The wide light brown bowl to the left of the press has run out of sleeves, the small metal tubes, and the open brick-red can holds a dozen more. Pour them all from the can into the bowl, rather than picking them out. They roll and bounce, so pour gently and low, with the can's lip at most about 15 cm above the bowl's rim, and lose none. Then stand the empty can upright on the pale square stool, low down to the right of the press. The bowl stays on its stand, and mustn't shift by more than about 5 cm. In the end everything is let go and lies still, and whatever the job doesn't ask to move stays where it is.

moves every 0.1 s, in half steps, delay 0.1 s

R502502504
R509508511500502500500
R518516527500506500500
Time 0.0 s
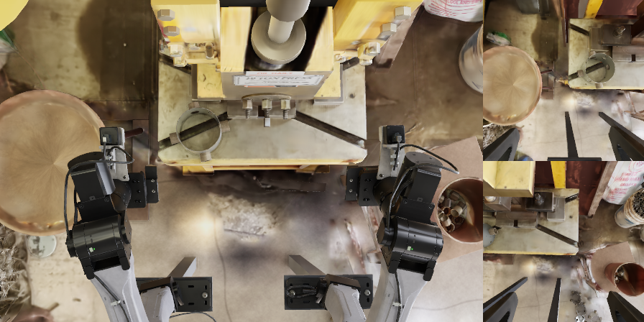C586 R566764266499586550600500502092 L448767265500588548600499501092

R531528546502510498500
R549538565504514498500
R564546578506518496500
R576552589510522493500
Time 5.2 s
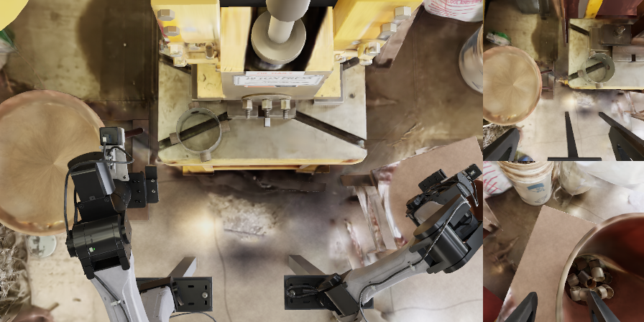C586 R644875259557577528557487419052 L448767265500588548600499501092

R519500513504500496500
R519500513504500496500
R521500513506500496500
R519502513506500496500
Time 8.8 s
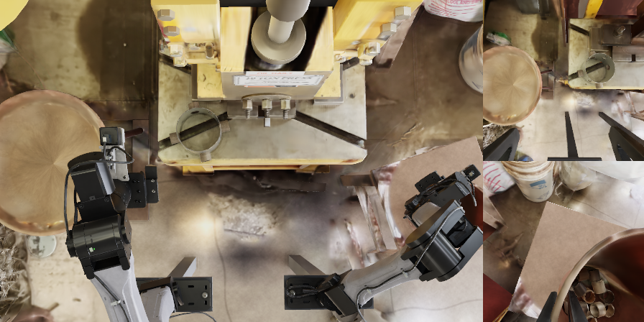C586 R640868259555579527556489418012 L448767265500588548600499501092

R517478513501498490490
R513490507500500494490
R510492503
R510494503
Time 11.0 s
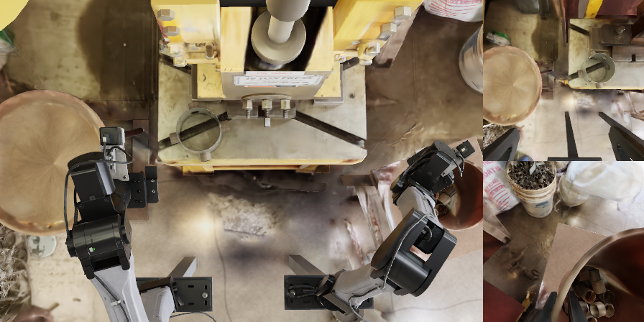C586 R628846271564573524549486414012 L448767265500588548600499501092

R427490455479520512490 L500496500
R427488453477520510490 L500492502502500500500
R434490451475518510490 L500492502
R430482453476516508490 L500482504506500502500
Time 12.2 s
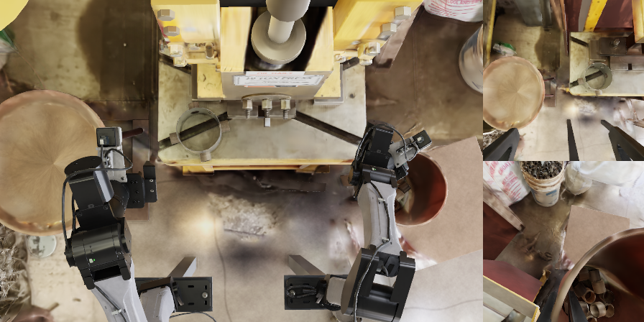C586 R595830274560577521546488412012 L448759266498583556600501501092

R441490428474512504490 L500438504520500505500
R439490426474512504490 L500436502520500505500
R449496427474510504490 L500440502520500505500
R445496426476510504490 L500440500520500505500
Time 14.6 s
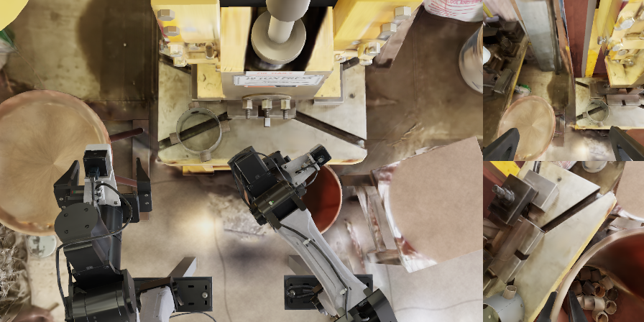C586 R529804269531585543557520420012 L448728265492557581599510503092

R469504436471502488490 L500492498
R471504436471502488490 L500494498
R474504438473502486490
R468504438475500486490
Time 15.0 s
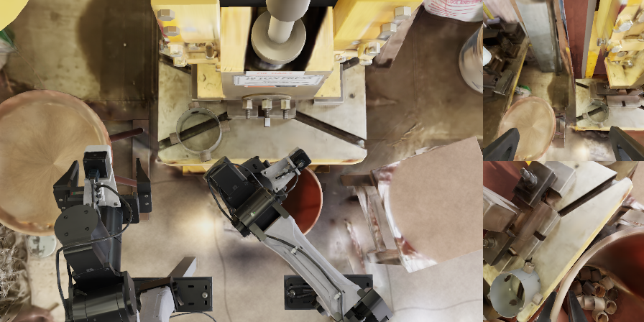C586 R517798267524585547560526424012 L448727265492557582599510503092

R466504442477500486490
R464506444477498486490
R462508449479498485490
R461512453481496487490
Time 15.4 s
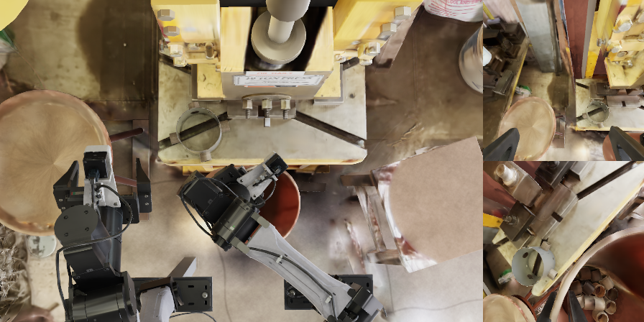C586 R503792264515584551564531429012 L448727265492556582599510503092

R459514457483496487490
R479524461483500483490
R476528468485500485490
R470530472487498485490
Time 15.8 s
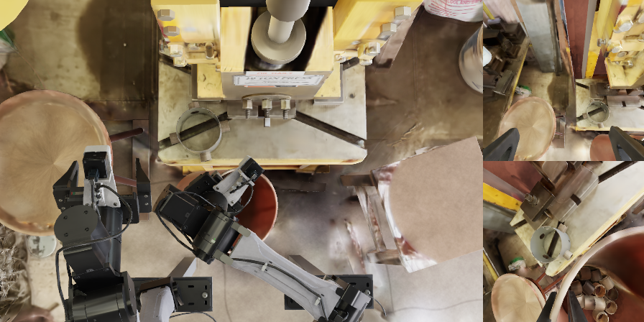C586 R492788261508584554567536435012 L448727265492556582599510503092

R454528475489494489490
R468530478489496487490
R463532485491496491490
R453534491494496494490
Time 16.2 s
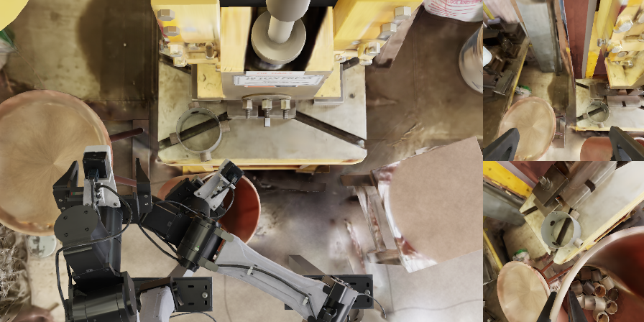C586 R482787259502583556570539440012 L448727265492556582599510503092

R433536495496492498490
R446536496496494496490
R442536500496492498490
R438536502498492500490
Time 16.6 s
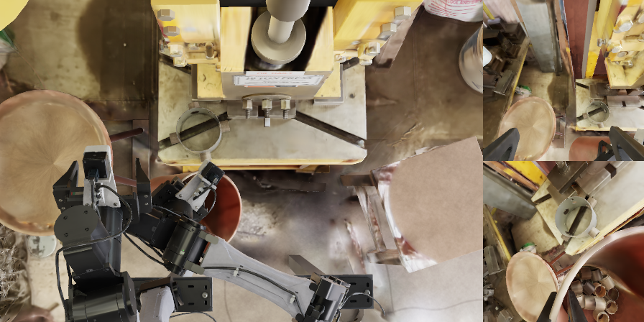C586 R471787259494581558571544446012 L448727265492556582599510503092

R424538505498490502490
R436538503498492500490
R430538505498490504490
R426538507498490506490
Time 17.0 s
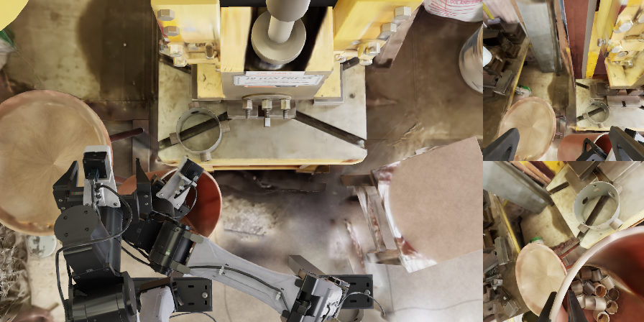C586 R460788260486579560573549452012 L448727265492556582599510503092

R413538510501488508490
R424538507498490506490
R418536506499488508490
R416534506499486510490
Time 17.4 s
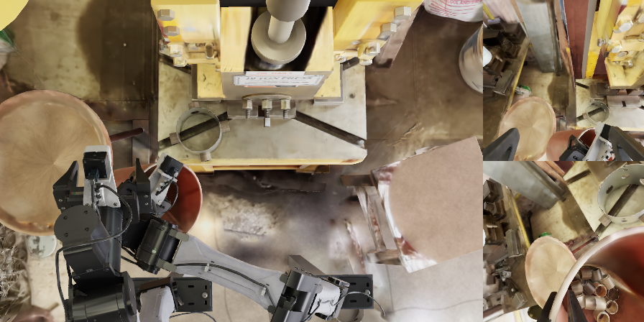C586 R450789262479575563573555459012 L448727265492556582599510503092

R402534509499484514490
R416534506497488514490
R410536504497486514490
R404534503497484516490
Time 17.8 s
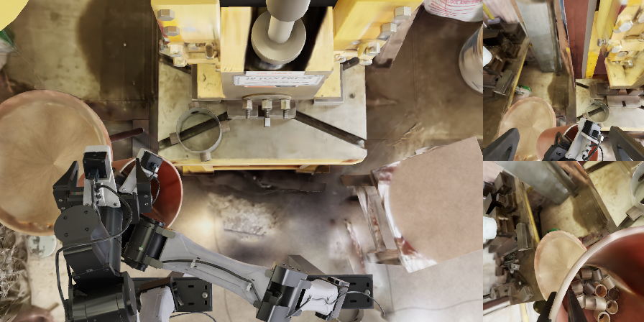C586 R439790264471571564573560467012 L448727265492556582599510503092

R392532504497482520490
R410532500495486518490
R408532499495484518490
R402532497495480520490
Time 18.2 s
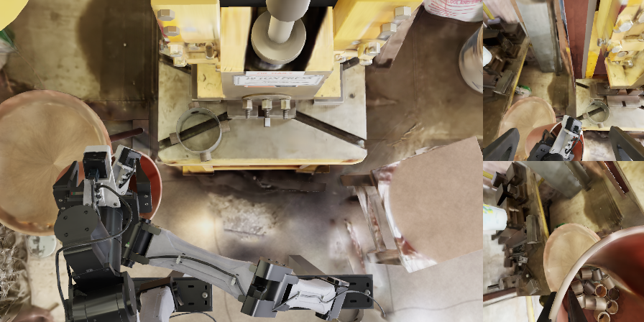C586 R428792266463567564572565474012 L448727265492556582599510503092

R390534498498478524490
R381540496498476526490
R379544493498476528490
R379542491498474530490
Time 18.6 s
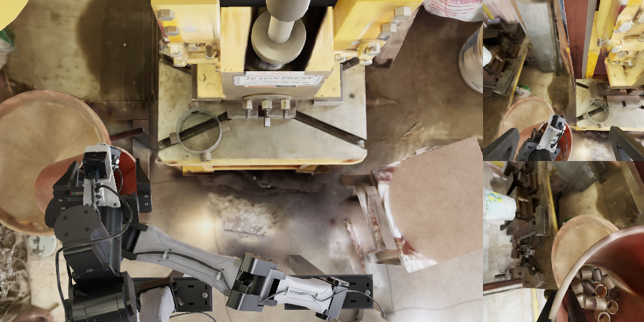C586 R416795267454563562570569482012 L448727265492556582599510503092

R381544490498472532490
R385540490498472534490
R391534490499474536490
R409522488496478534490
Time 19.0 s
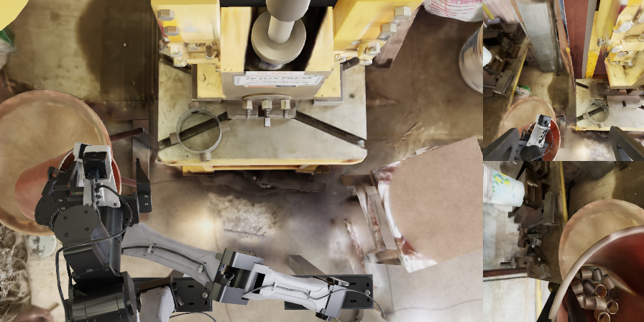C586 R403804266443559558567574491012 L448727265492556582599510503092

R417514486496480532490
R425504485496480532490
R427500485498482532490
R433500485496484532490
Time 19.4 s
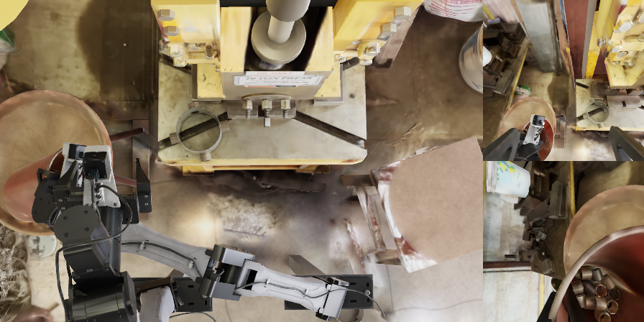C586 R396809266437555555564577497012 L448727265492556582599510503092

R439502486496484530490
R447498486494486528490
R449498486494486526490
R449498486494488526490
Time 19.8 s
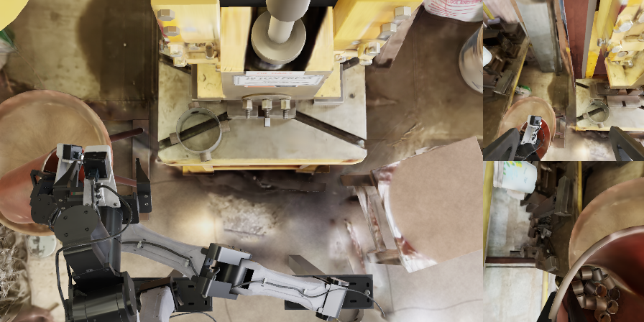C586 R392810265433551554561580500012 L448727265492556582599510503092

R447502484494486526490
R447504482494486526490
R453500481494486525490
R457492483492488525490
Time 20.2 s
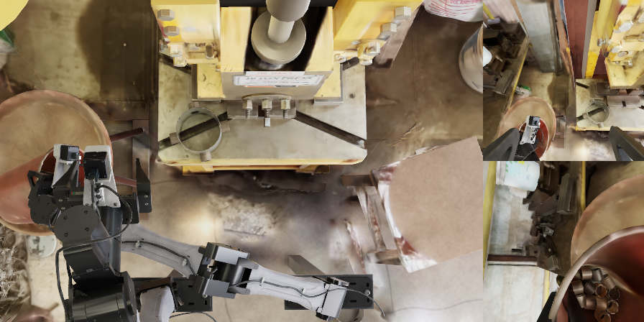C586 R390812265431550553559580502012 L448727265492556582599510503092

R461486487492490525490
R461482489492490525490
R463486489492490525490
R463488489492490523490
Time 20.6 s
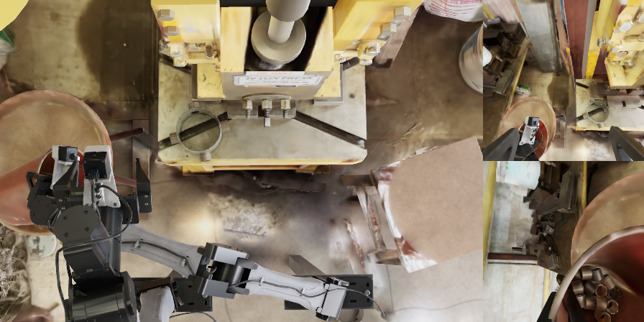C586 R389812265430549552559581503012 L448727265492556582599510503092

R469492490491492521490
R477494492493494517490
R486490495495498512490
R492486499497500508490
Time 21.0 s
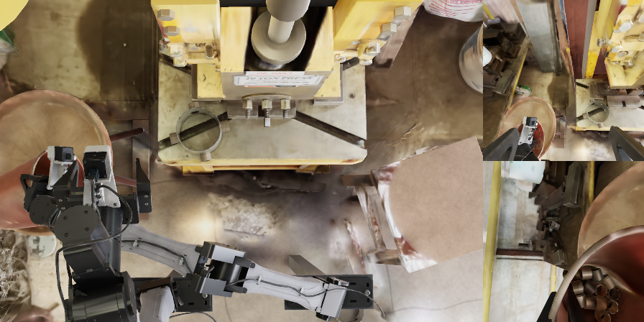C586 R386812263425546548554584503012 L448727265492556582599510503092

R496488500498500506490
R498494502
hold
hold
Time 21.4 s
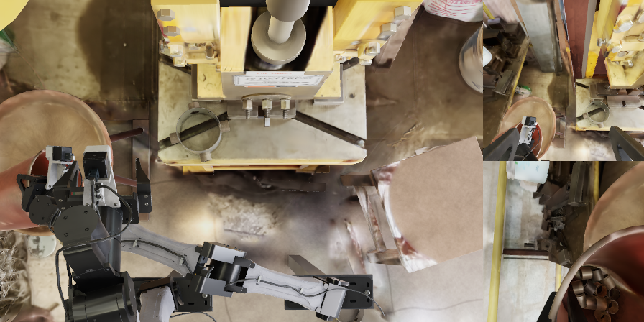C586 R385810263424543548550586502012 L448727265492556582599510503092

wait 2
R497512510500500504490
R489522519499500510490
R482534533497500520490
R479544542494500528490
R484538551494502530490
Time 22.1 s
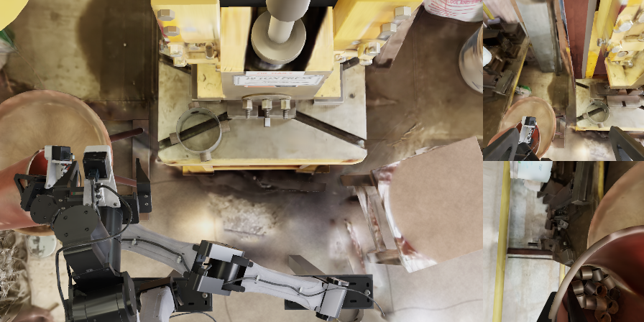C586 R382813264421539547545589502012 L448727265492556582599510503092

R490524555494502530490
R493502549496502530490
R493482541496502532490
R490466529498500534490
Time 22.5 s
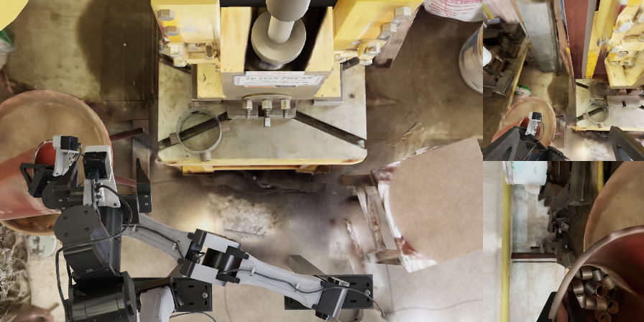C586 R381824271419534547538593497012 L448727265492556582599510503092

R490460523498498534490
R491462521498498534490
R493470521498498530490
R498476524498500528490
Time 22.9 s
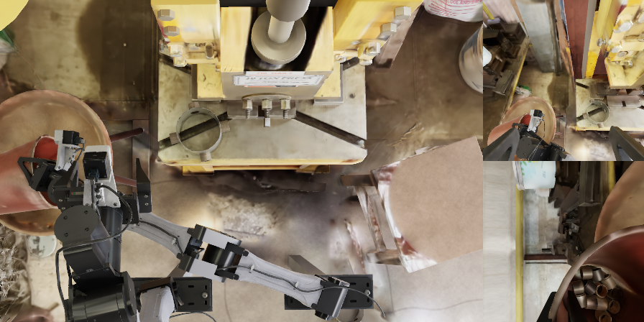C586 R380822273415525547526596496012 L448727265492556582599510503092

R502482526498500526490
R504480526498500526490
R504474526498500528490
R504470524498500530490
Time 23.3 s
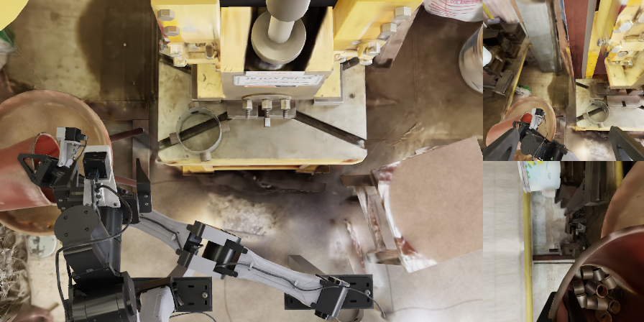C586 R380823275414520546519598494012 L448727265492556582599510503092

R504468522498500530490
R505468520498500530490
R505466520498500530490
R507462520498500530490
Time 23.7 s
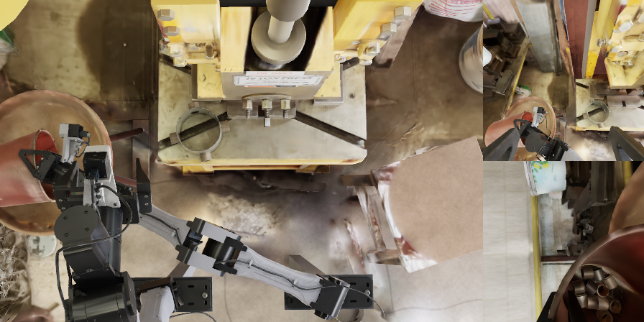C586 R380823278412512546510599493012 L448727265492556582599510503092

R509460519498500530490
R511460519498500530490
R512460521498500532490
R516466521496500532490
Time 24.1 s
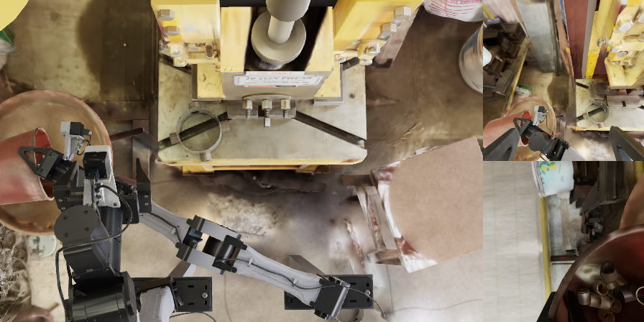C586 R380821279411504546500600491012 L448727265492556582599510503092

R516472521496500530490
R518472521496502530490
R520476521496502530490
R517480519498502524490
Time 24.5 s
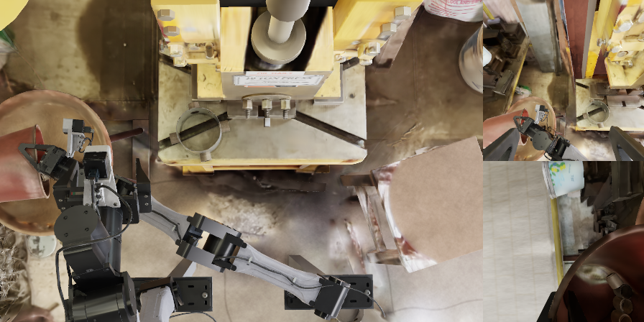C586 R381818280412494546488599489012 L448727265492556582599510503092

R515492517499502514490
R511506517
R509520515
R507530514496502494490
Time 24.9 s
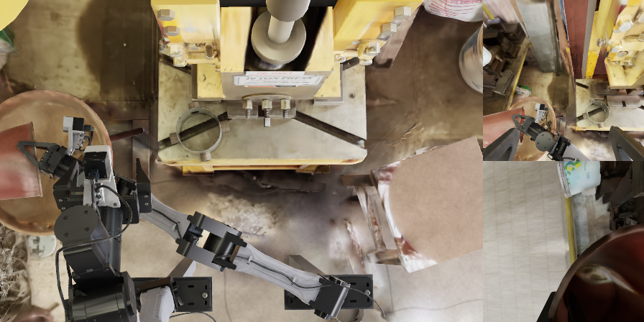C586 R382812281413483546476597490012 L448727265492556582599510503092

R505538514495502490490
R503540512495502490490
R503540510495502490490
R500540504495500490490
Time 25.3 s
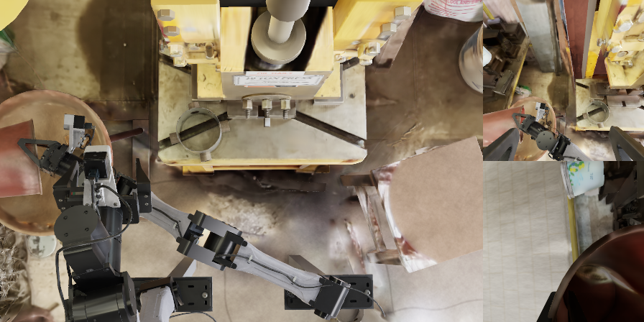C586 R383811282413482547475596490012 L448727265492556582599510503092

R498534500495500490490
R496528498497500492490
R496522498497500492490
R498520496498500494490
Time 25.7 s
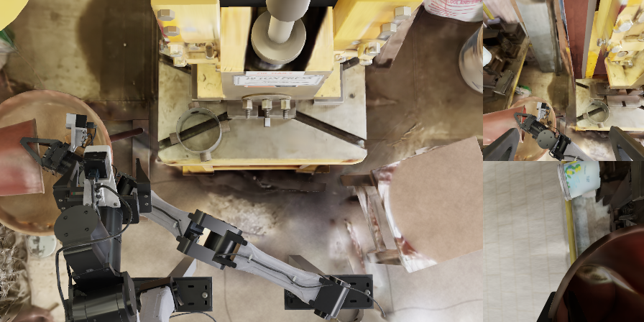C586 R383813283413484547476597490012 L448727265492556582599510503092

R498512496
R498506496
hold
hold
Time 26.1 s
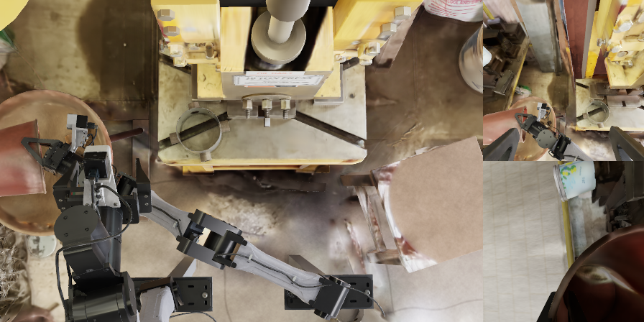C586 R383815283413486547478597489012 L448727265492556582599510503092

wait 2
R504488506495506484490
R507476512490512471490
R515454509487516459490
R521394509489520461490
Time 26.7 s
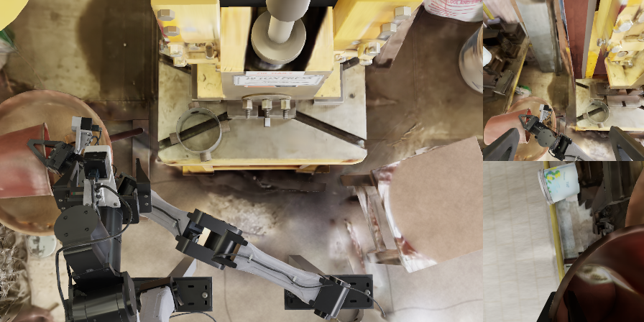C586 R384827283413501549491598482012 L448727265492556582599510503092

R515344507501516484490
R508352501506510498490
R519370489503510490490
R534394476498512472490
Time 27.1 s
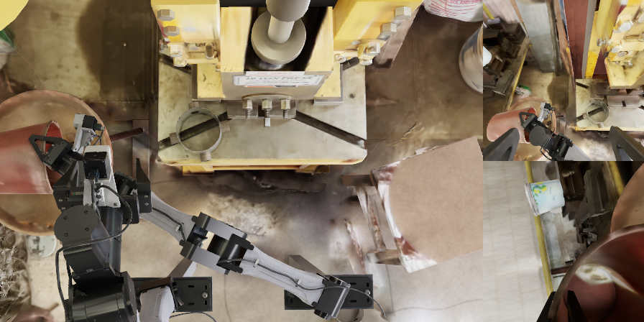C586 R387819285417515554504598478012 L448727265492556582599510503092

R556398466495514458490
R572380463497514458490
R556378472502510474490
R567382479502510476490
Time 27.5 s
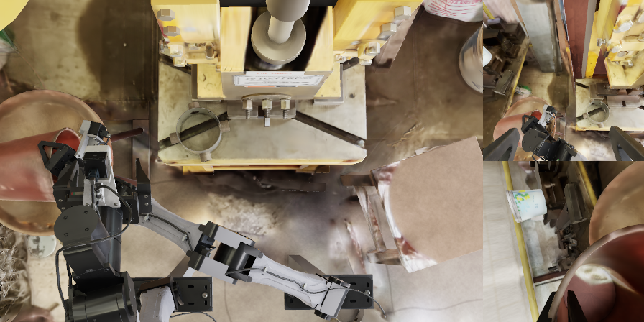C586 R394816280426536556524593472012 L448727265492556582599510503092

R577398483502512474490
R585422480500512470490
R593424479500512468490
R599420479500512470490
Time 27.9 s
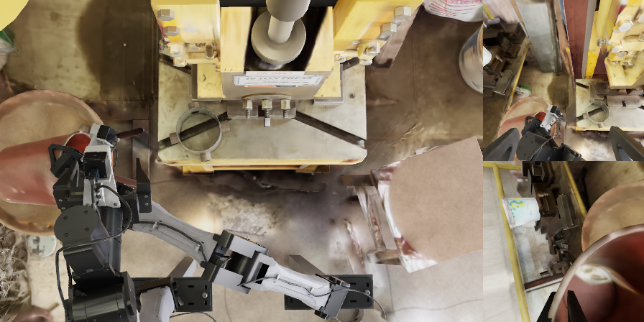C586 R403809278434547558535588468012 L448727265492556582599510503092

R607416478498512470490
R587418484500510478490
R589420486500512478490
R597430483498512476490
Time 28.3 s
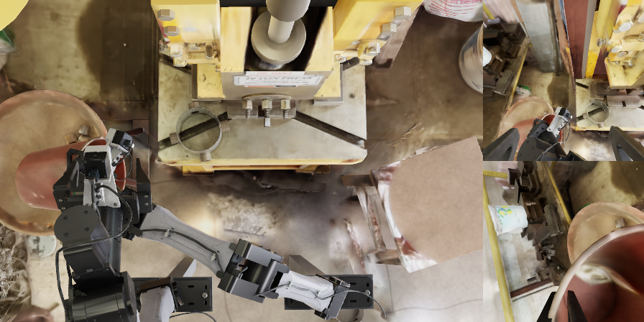C586 R414804275443557559545582464012 L448727265492556582599510503092

R615438478494514472490
R603442479494512476490
R607440478494514478490
R613442478494516478490
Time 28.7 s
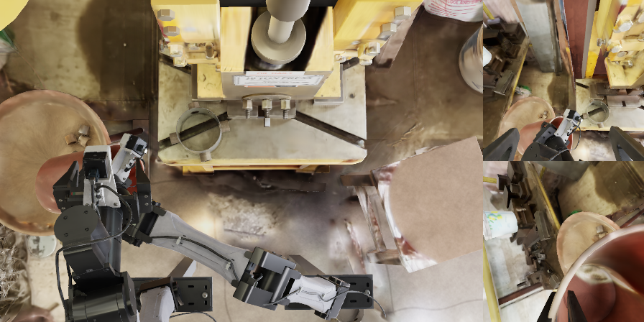C586 R424801272451565558552575460012 L448727265492556582599510503092

R626448473492518474490
R607452480494516478490
R611456480492516478490
R617460478492516476490
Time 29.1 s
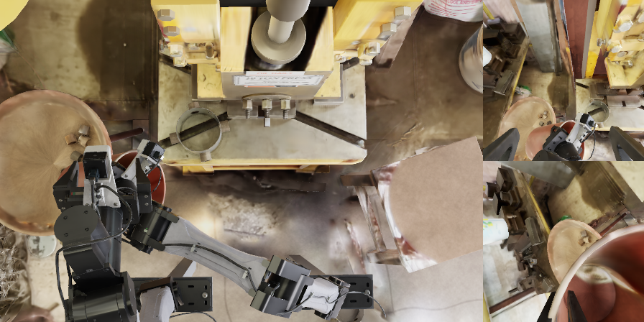C586 R435797268459571557556569455012 L448727265492556582599510503092

R632466471490516473490
R618466474492514474490
R620466473492514474490
R626470473492514472490
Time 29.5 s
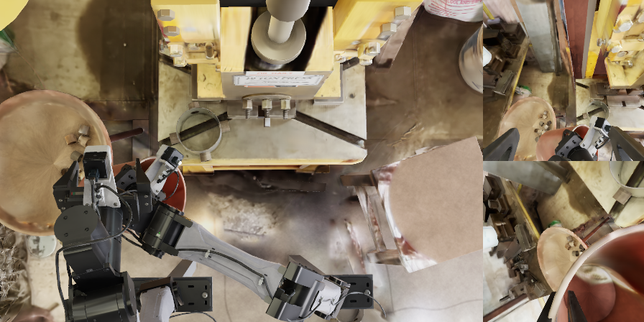C586 R445795266466576555559563449012 L448727265492556582599510503092

R630476473490514471490
R640478472490512469490
R644480472490512469490
R644484470490512467490
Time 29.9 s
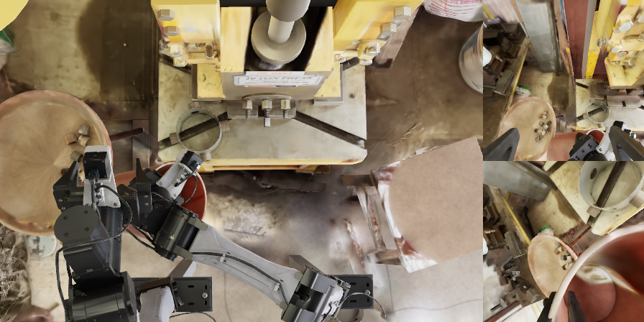C586 R458793263475581553561556443012 L448727265492556582599510503092

R646488470488512467490
R646492470487512465490
R648496469487512465490
R650500469485510463490
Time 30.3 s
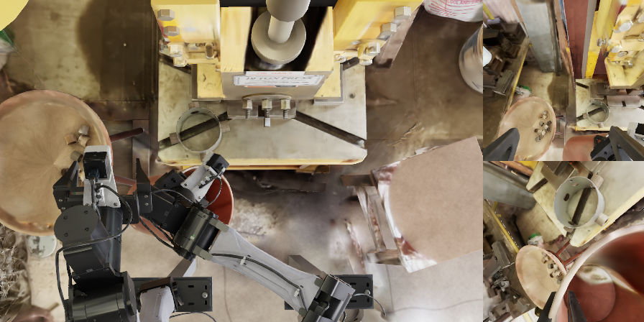C586 R470793262483585550562549438012 L448727265492556582599510503092

R650502467485510463490
R652506467485508463490
R628502467486504467490
R628506467485502465490
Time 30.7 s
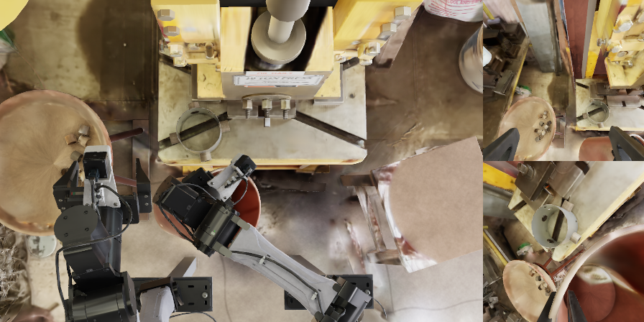C586 R486794261494588546561540431011 L448727265492556582599510503092

R628508467483502465490
R642516466481502463490
R620508465484500467490
R618510464481498465490
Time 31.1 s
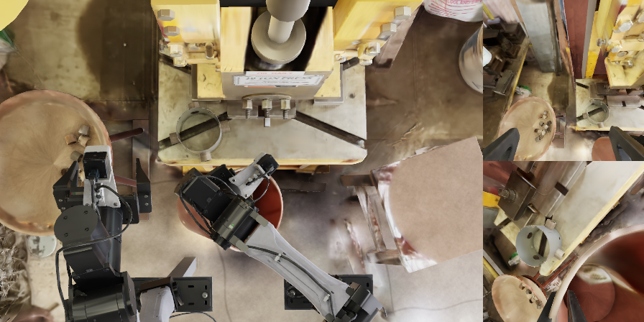C586 R499797262502590544559534427011 L448727265492556582599510503092

R620514463480498465490
R634524462477500464490
R620518463480500465490
R614516462480498467490
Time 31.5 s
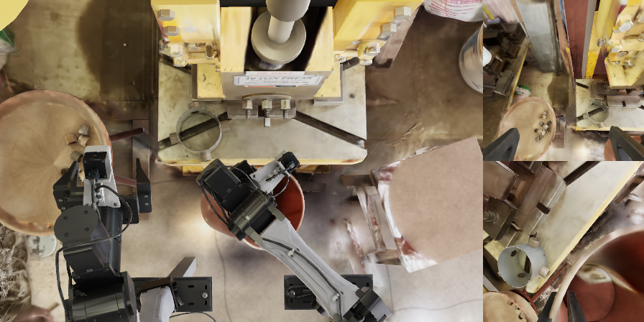C586 R511800263510591539557527423011 L448727265492556582599510503092

R614518464480498467490
R622522465478500467490
R628524471478502467490
R622524471480500467490
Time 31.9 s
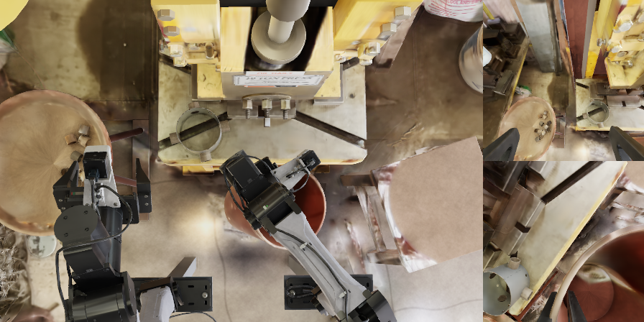C586 R523805264518592534555519419011 L448727265492556582599510503092

R620524471480498467490
R598514469482496469490
R598514471482496469490
R604516473480496467490
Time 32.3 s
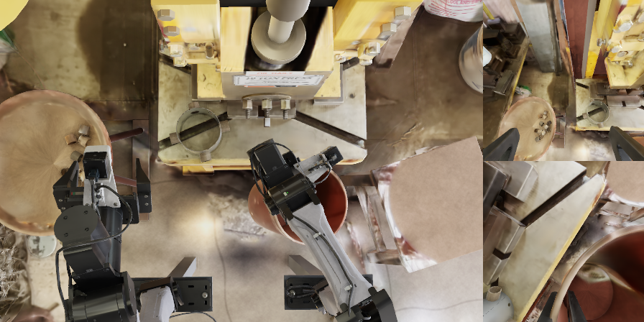C586 R534810266525592529551513415011 L448727265492556582599510503092

R616522472478498466490
R604514467478498467490
R600516465476496466490
R600520465474496466490
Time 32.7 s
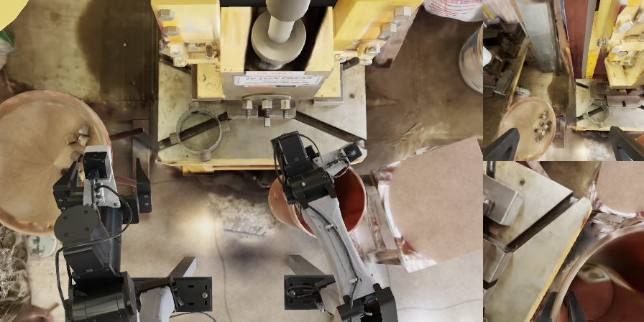C586 R547814268532591526548509413011 L448727265492556582599510503092

R612528464471498464490
R597524461470496466490
R595526459465496464490
R597528459463494464490
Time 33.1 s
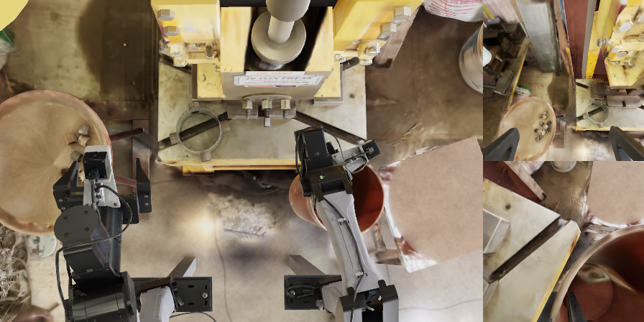C586 R559817270539589524544504410011 L448727265492556582599510503092

R607532458463496464490
R595526453464496466490
R591524451464494466490
R593526453462494469490
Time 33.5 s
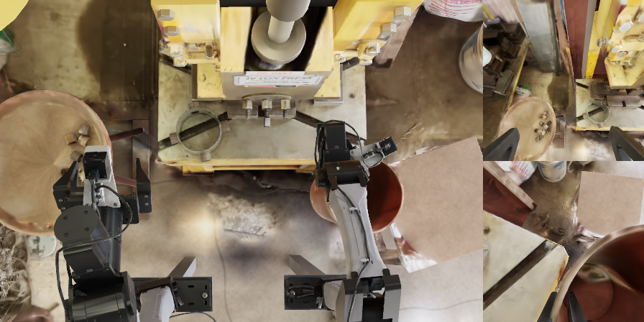C586 R571821271546587519541498409011 L448727265492556582599510503092

R603530453460496469490
R589524450460496471490
R583526450462492473490
R583530452462492477490
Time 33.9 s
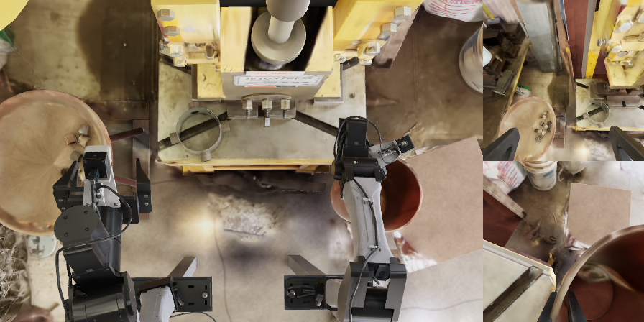C586 R583826272552584514538492408011 L448727265492556582599510503092

R593538453462492479490
R581532452462494479490
R575532455465492480490
R575534459467490484490
